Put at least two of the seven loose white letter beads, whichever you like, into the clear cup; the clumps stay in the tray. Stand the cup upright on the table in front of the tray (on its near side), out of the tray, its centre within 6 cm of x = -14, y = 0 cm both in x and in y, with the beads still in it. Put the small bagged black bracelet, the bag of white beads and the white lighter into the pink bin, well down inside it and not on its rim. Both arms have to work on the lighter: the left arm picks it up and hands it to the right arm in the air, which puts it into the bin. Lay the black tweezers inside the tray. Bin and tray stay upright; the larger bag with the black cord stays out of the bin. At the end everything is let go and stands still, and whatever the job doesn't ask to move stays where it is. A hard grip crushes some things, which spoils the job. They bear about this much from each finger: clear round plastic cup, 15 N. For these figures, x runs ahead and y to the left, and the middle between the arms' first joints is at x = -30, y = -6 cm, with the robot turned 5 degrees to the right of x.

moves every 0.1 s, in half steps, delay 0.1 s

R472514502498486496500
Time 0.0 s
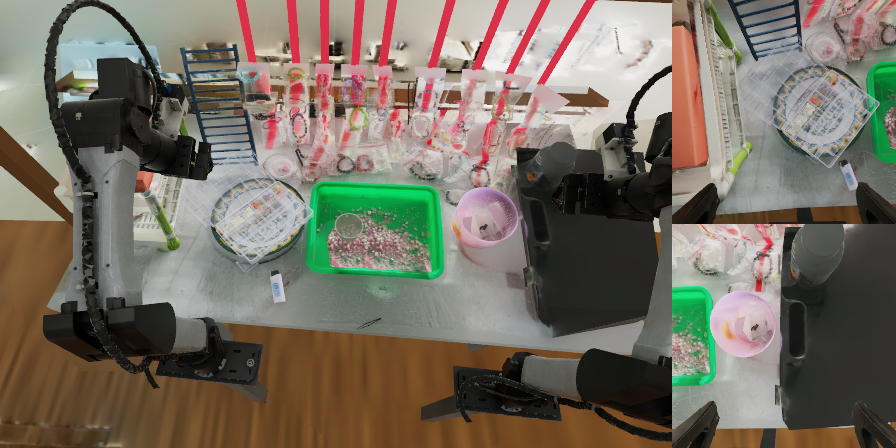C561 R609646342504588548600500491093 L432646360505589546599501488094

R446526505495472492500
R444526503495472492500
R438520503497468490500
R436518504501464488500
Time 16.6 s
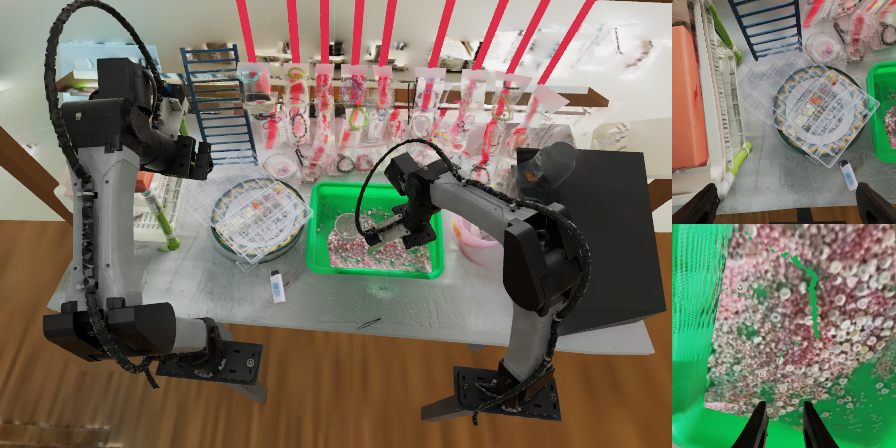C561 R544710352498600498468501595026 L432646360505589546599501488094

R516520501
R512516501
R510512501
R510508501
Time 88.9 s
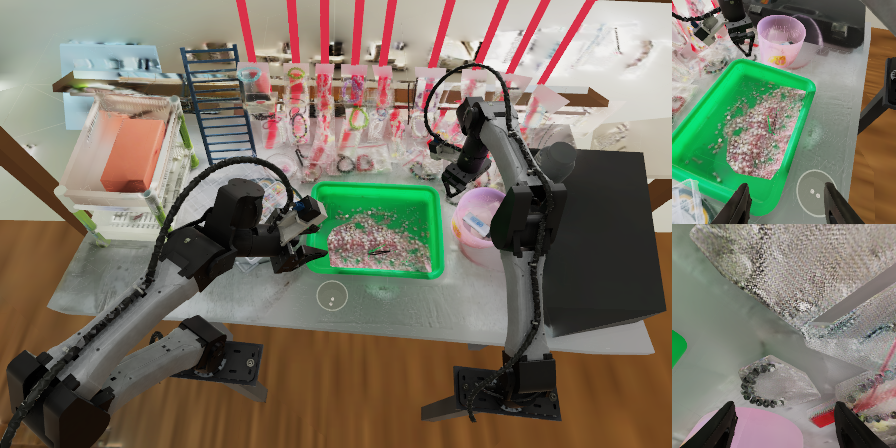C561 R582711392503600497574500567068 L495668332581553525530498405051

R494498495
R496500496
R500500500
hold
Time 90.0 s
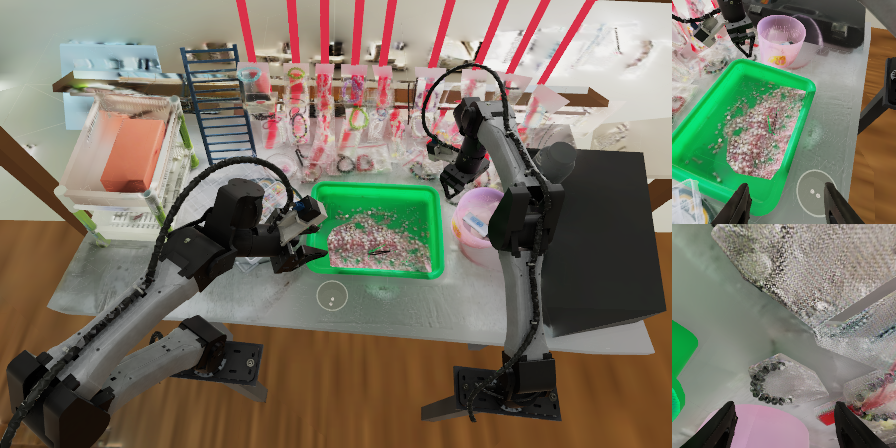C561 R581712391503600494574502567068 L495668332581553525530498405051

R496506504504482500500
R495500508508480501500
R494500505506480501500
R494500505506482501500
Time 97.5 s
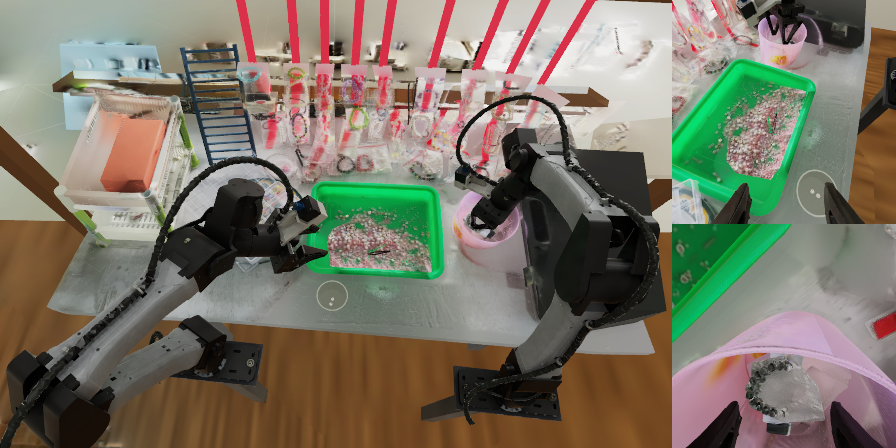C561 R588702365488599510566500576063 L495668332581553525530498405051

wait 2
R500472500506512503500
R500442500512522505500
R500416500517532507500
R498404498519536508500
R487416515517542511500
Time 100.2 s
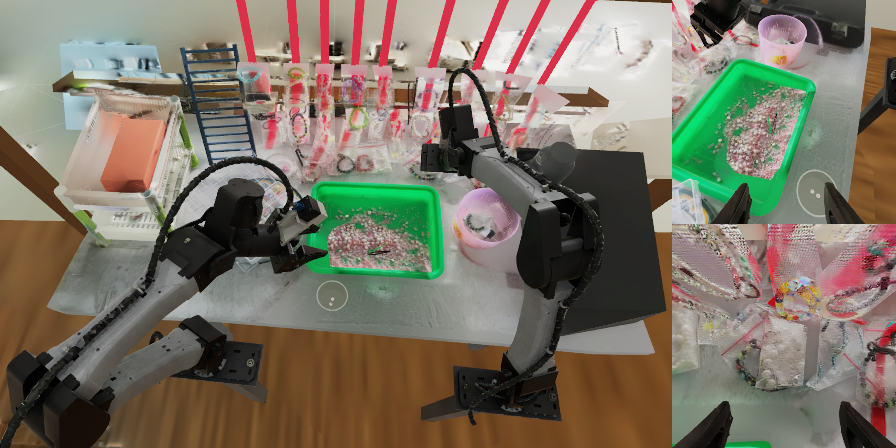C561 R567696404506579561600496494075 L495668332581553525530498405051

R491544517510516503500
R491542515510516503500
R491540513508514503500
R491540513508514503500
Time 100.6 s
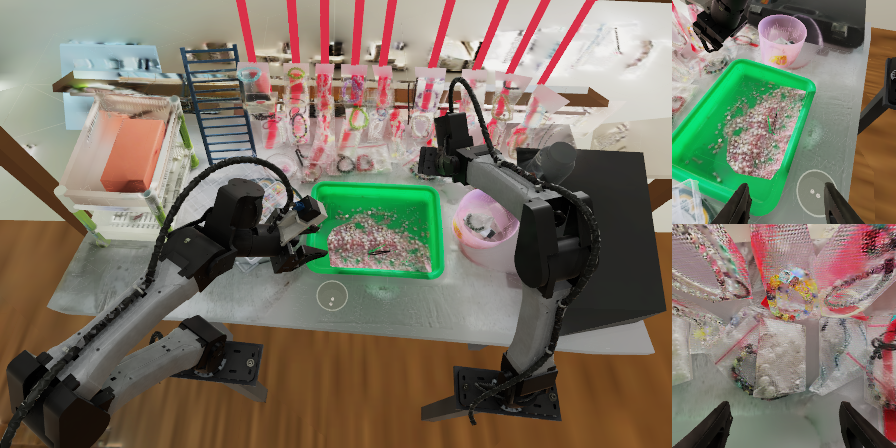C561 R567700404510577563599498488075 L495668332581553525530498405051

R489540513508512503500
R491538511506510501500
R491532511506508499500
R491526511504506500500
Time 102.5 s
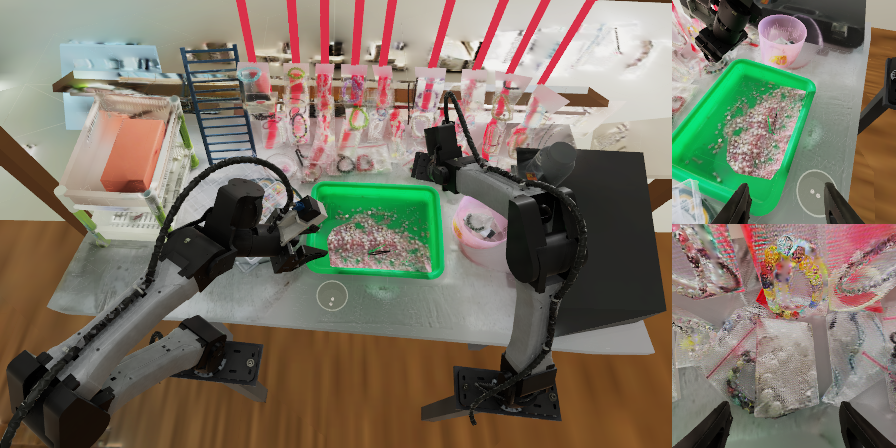C561 R566707406513575565598499481075 L495668332581553525530498405051

R499510514
R499504516504496502500
R499502516504496502500
R499508516
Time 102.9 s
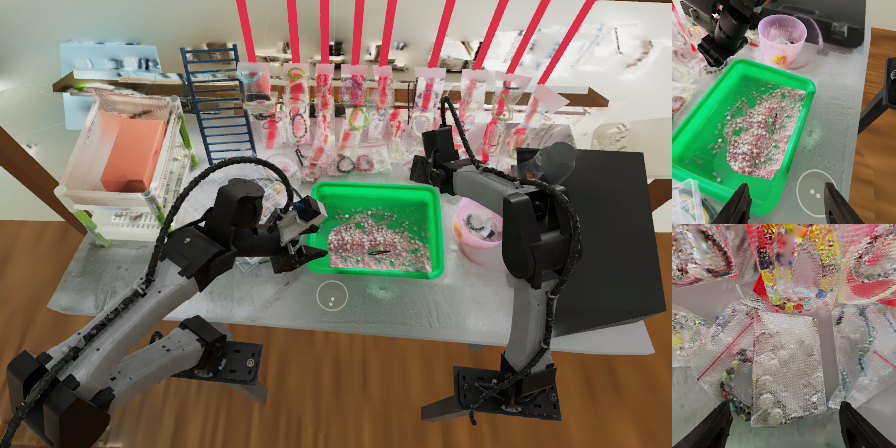C561 R566711407513575565598499481075 L495668332581553525530498405051

R501512514
R503512514
R503506512
R503498512
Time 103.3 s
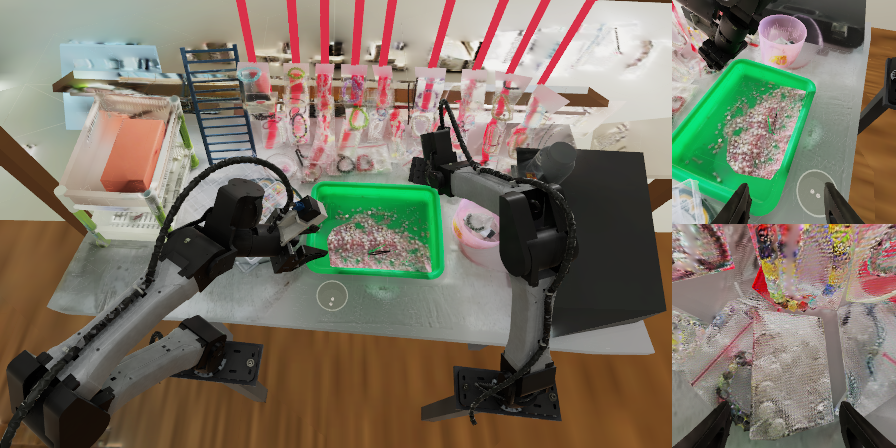C561 R566713408513575565598499481075 L495668332581553525530498405051

R501494510502496502495
R501494508502496502495
R501496508500496502490
R501496508500496502490
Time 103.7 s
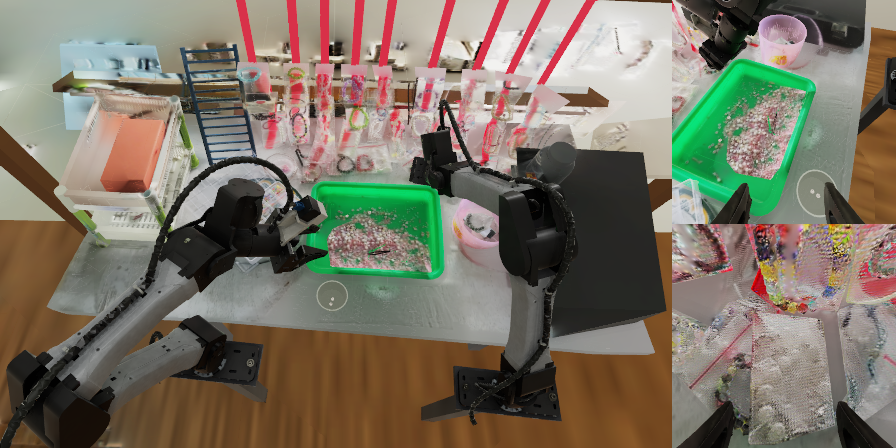C561 R566713408513575565598499481069 L495668332581553525530498405051

R503496506500496500490
R501496506500498500490
R498496504502498500490
R496496504502498502490
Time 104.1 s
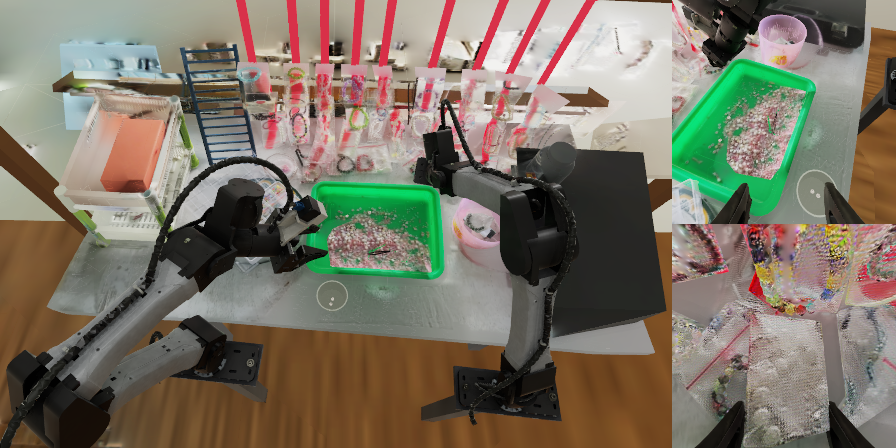C561 R566713408512575565598499482054 L495668332581553525530498405051

R498496504502500500490
R498496502500500500490
R500496502500500500490
R500496502500500500491
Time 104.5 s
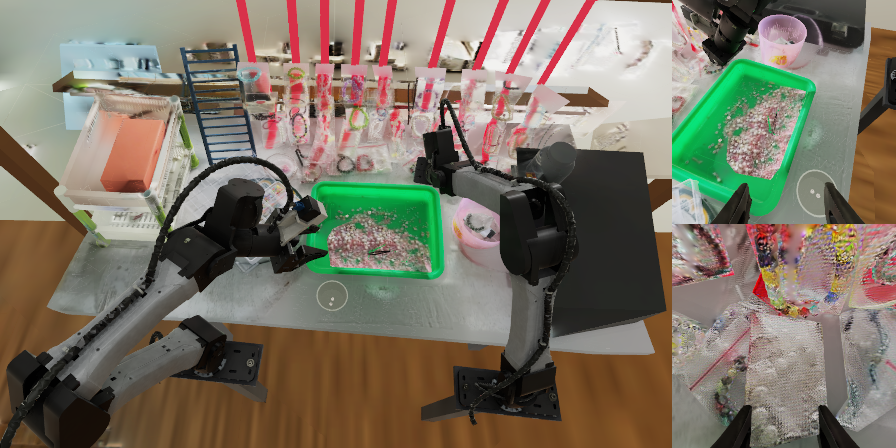C561 R566713409512575565599499483043 L495668332581553525530498405051

R500500500500500500495
R500500498500500500495
R500500498500500500495
R502500498500500500505
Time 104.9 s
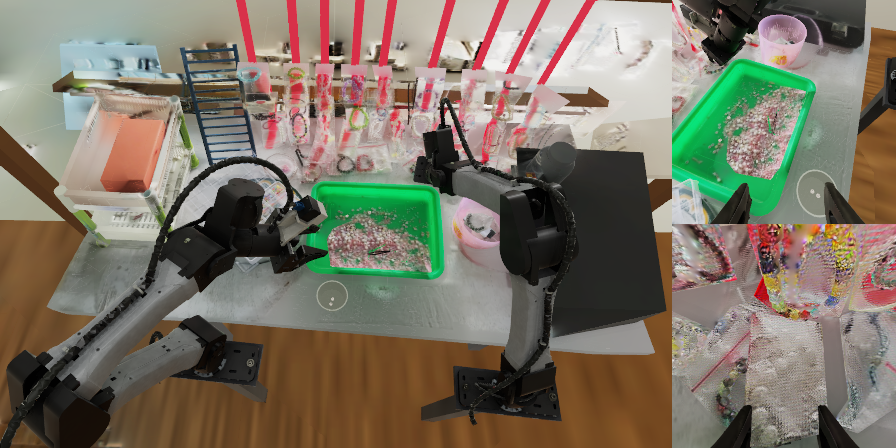C561 R566713409512575566599500483043 L495668332581553525530498405051

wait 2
R499484494
R499470490
R496434472
R492398455
R493364438
R494354428
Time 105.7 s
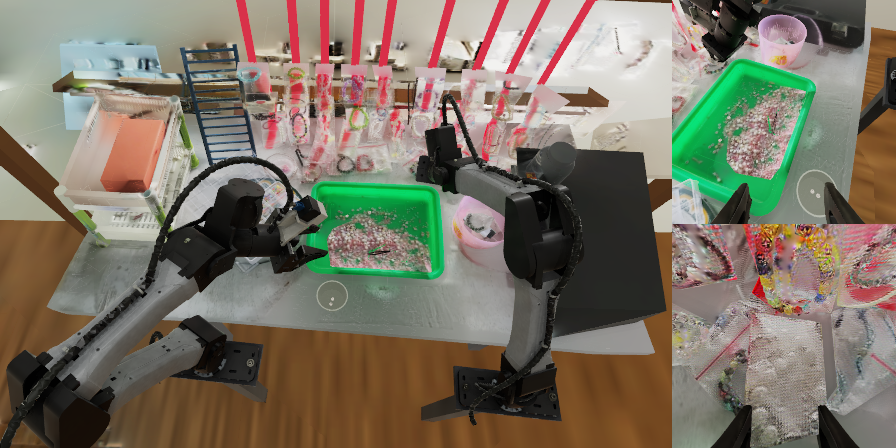C561 R566707406512575565599499483043 L495668332581553525530498405051

R510378407492498501500
R529412389478496500500
R544450384468494499500
R550472385464492499500
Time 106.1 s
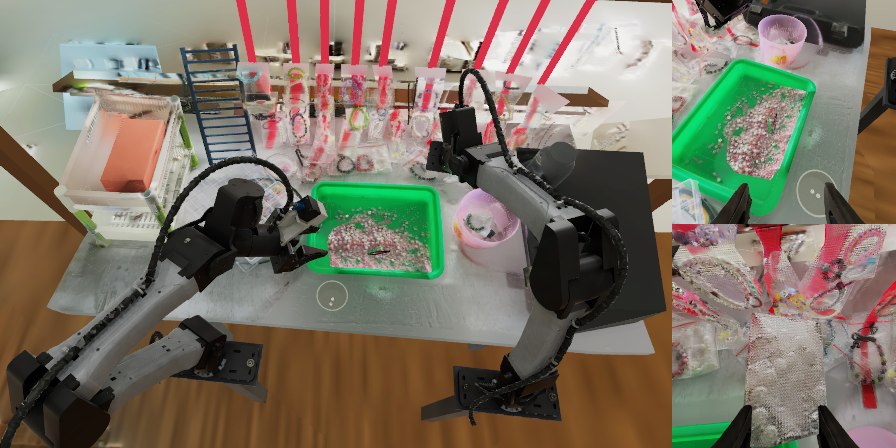C561 R567684397509574566599501486043 L495668332581553525530498405051

R555484391462492499500
R553486391462490499500
R547480392464486501500
R543472394468486503500
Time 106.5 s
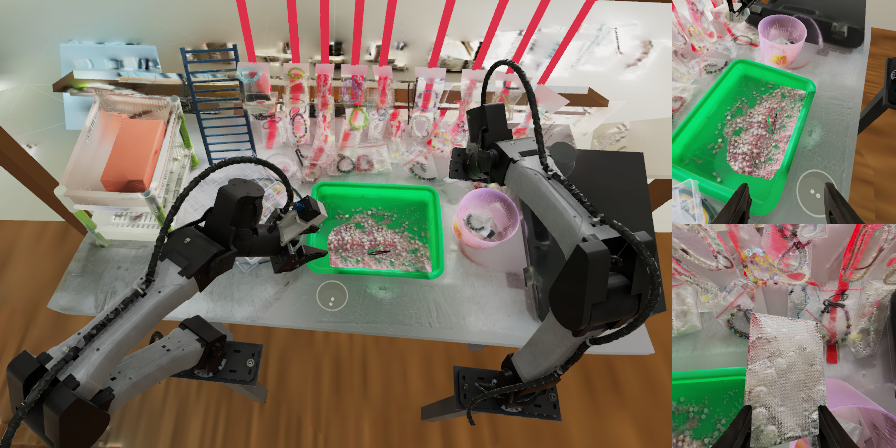C561 R576680384507584554599499488043 L495668332581553525530498405051

R543464396470484503500
R541462398470484503500
R542460400470484505500
R536486409474486504500
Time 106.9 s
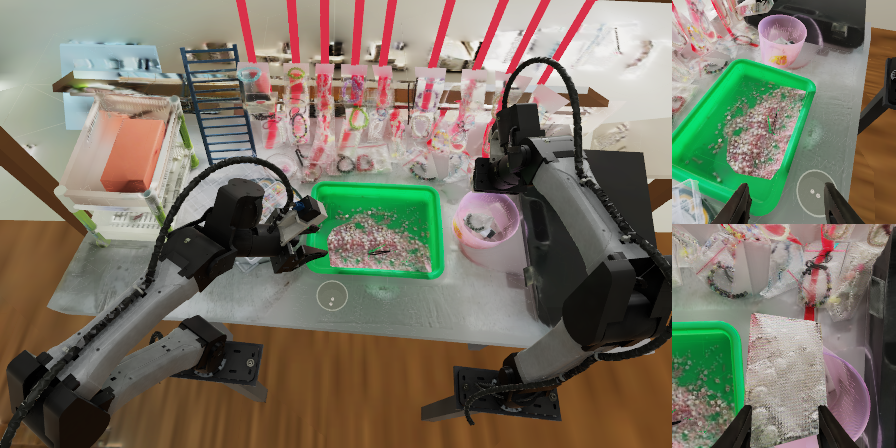C561 R584677372504591541600499493043 L495668332581553525530498405051

R531514413476486504500
R514548433482488504500
R500570450486490503500
R494554472492494503500
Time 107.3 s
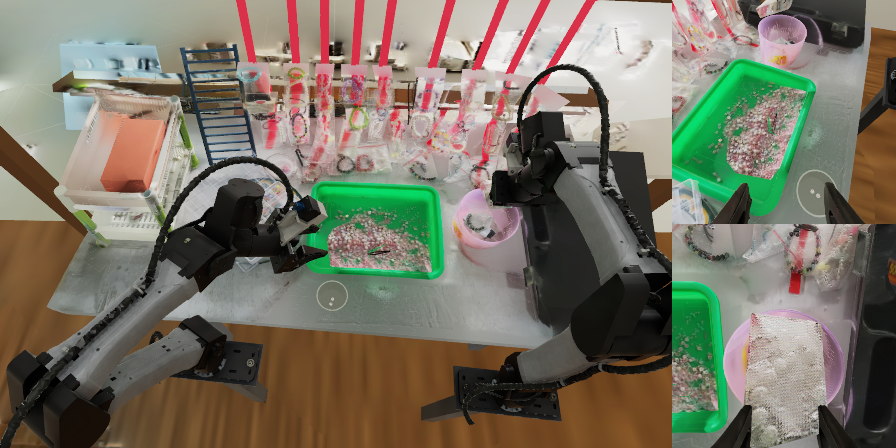C561 R590680362502595532600499497043 L495668332581553525530498405051

R493540491
R494528501506496501500
R494536497
R493532493
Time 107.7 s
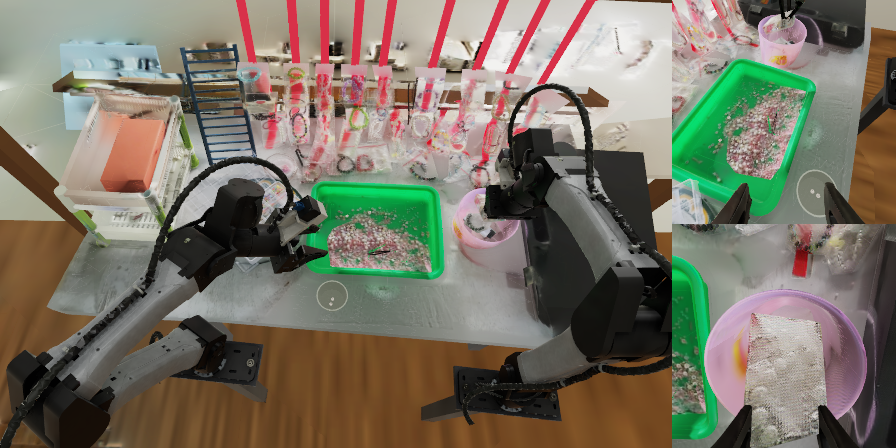C561 R590688360501596529600499498043 L495668332581553525530498405051

R494524495
R495518494
R495516492
R495518490
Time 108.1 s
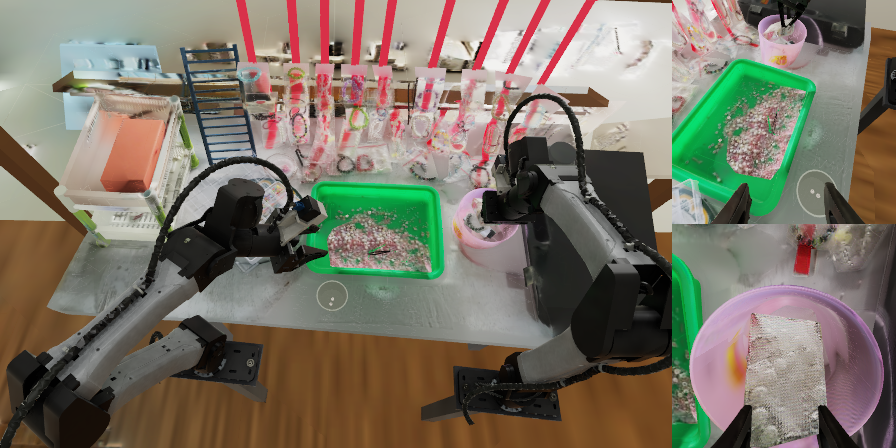C561 R590692360501595530600499499043 L495668332581553525530498405051

R495520490
R495520488
R495514488
R495510488
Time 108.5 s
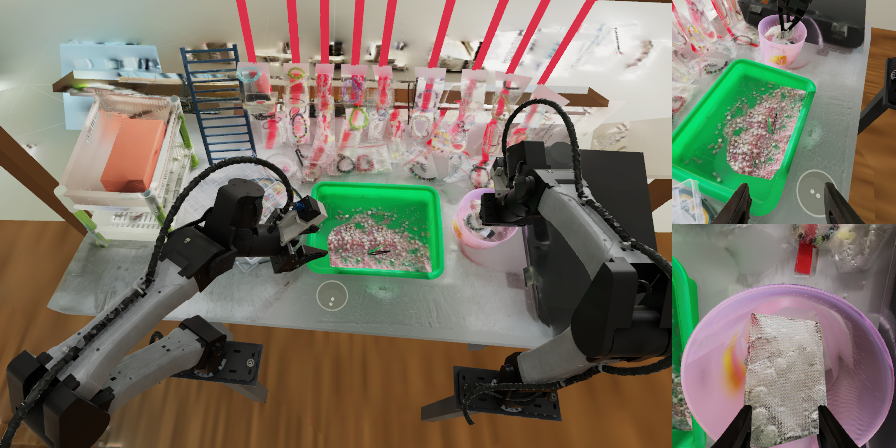C561 R590695361501595531600499499043 L495668332581553525530498405051

R495506488
R495506486
R495508486
R495508486
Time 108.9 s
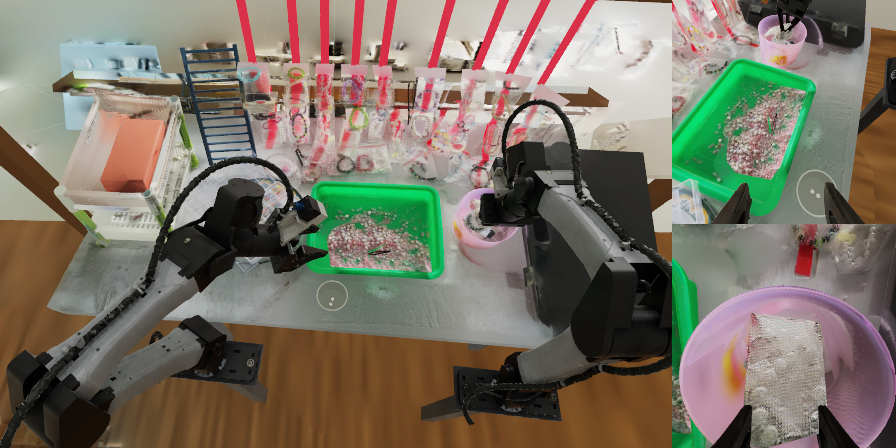C561 R590695361501595532600499499043 L495668332581553525530498405051

R495504486
R495500490
R497496494
R500496496
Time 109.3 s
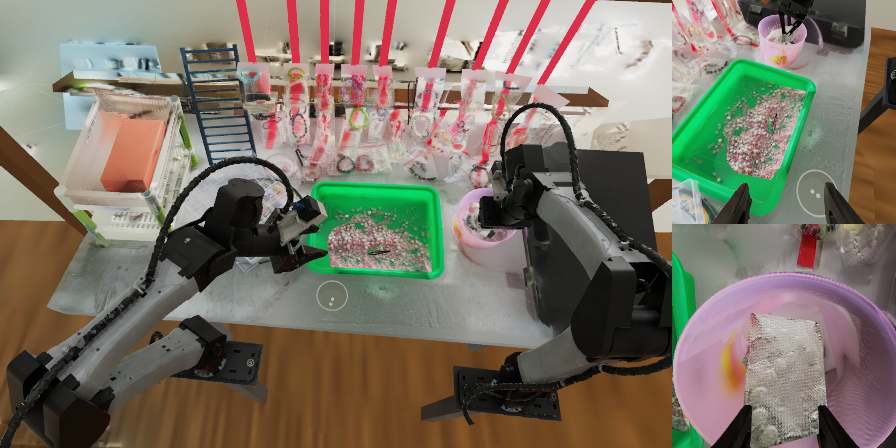C561 R589696360501595530600500499043 L495668332581553525530498405051

R500494496
R500496496
hold
hold
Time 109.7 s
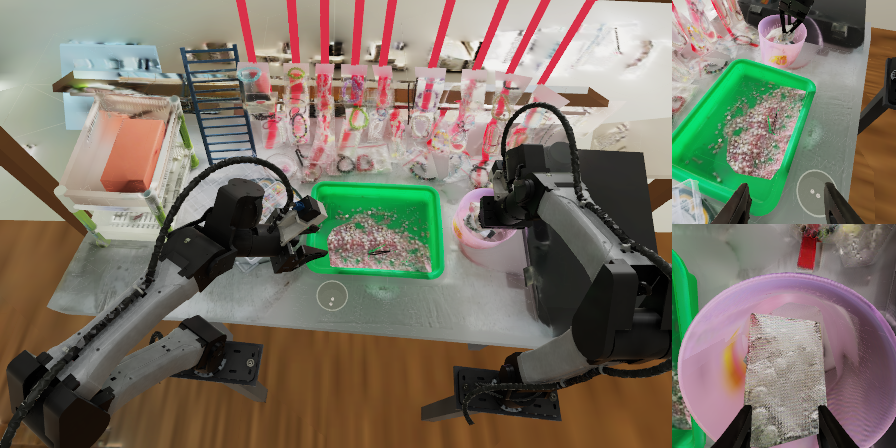C561 R589696360500595531600500499043 L495668332581553525530498405051

hold
hold
hold
hold
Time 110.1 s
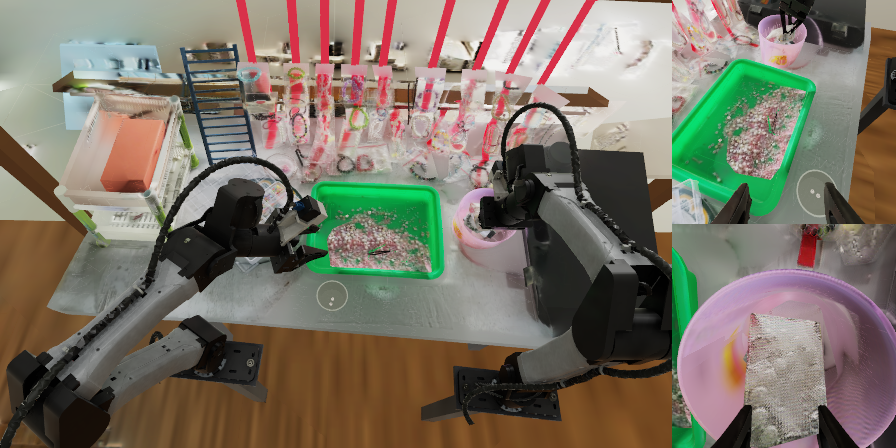C561 R589696359500595531600500499043 L495668332581553525530498405051

hold
R500500500500502500517
R500502500500502500517
R500500502500502500511
R502500502
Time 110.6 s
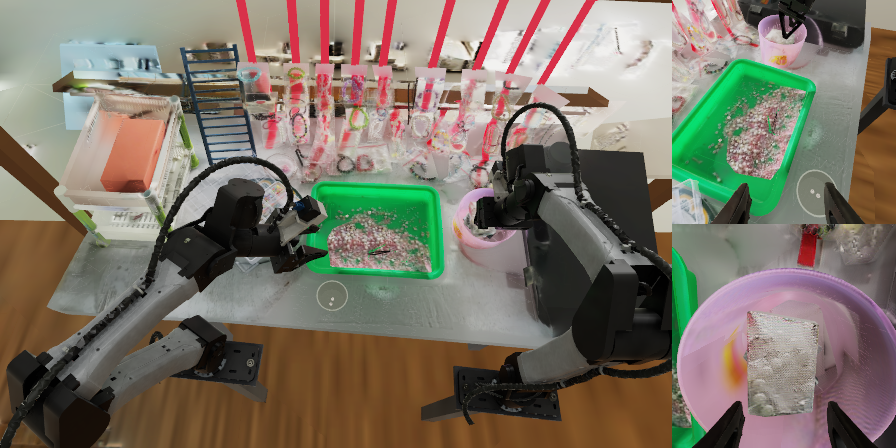C561 R589696359500595530600500499059 L495668332581553525530498405051

R502500502
hold
R500474502
R500448500
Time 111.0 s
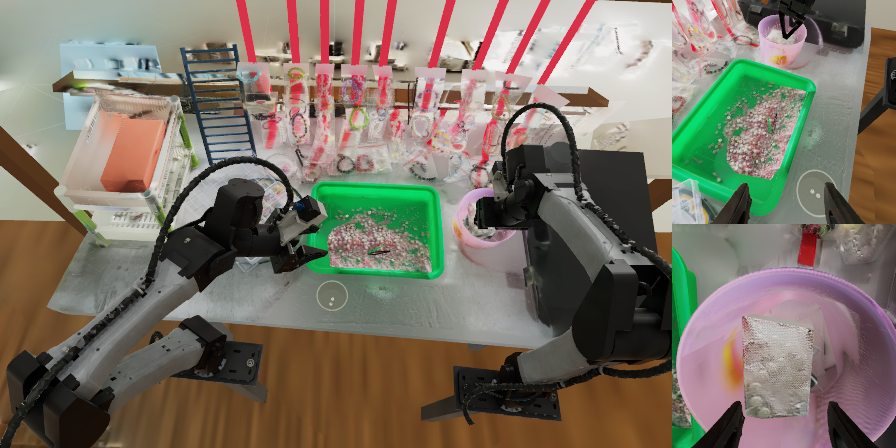C561 R589696359500595530600500499059 L495668332581553525530498405051

R500418498
R500398498
R500390482
R501390468
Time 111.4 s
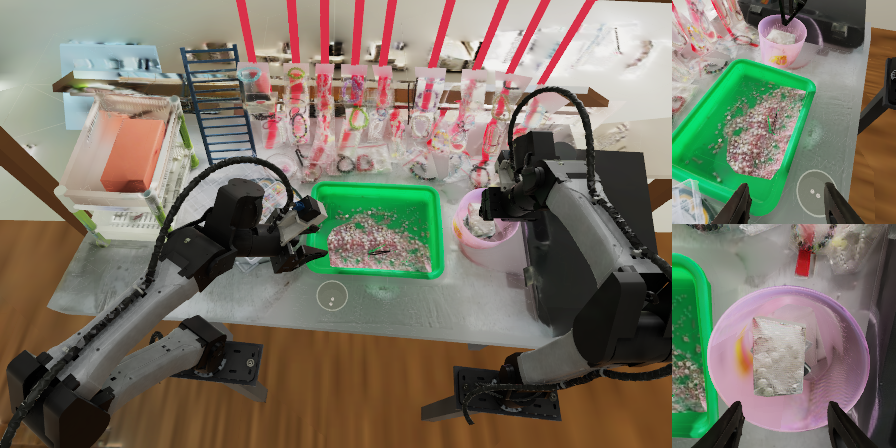C561 R589685359500595531600500499059 L495668332581553525530498405051

R501426468
R500460476
R501490484494500501500
R499498492
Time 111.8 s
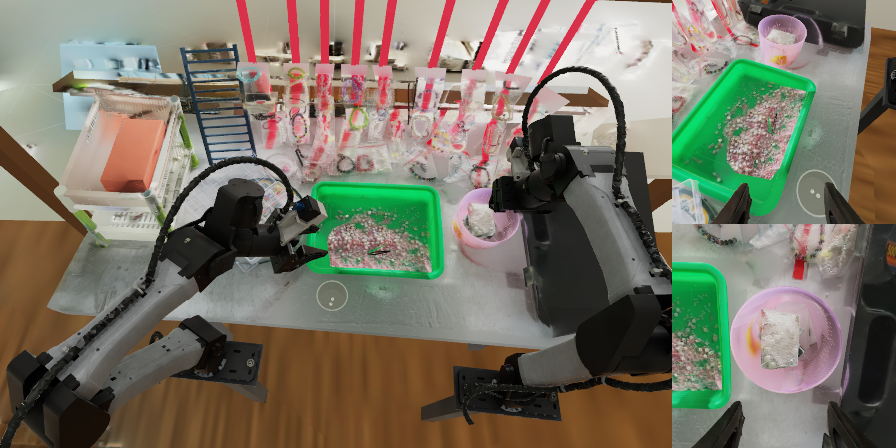C561 R589674356500595532600500499059 L495668332581553525530498405051

R500494500
R500494504
R500494504
R501494506
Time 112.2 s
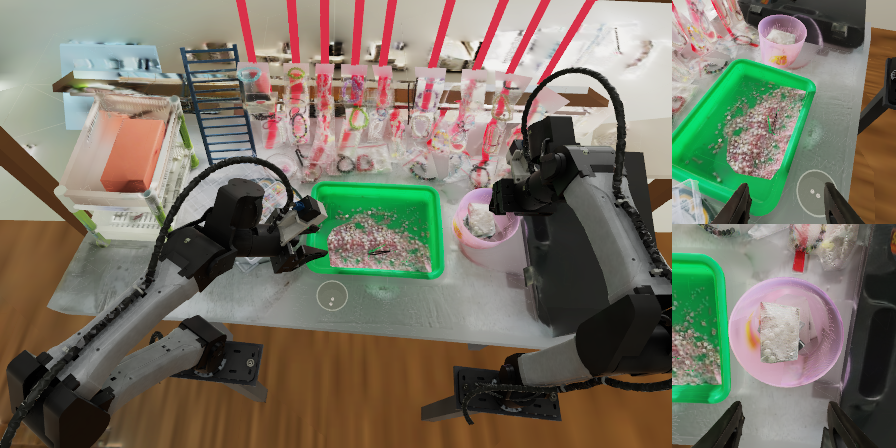C561 R589674355500595530600500499059 L495668332581553525530498405051

R499496506
R500498504
hold
hold
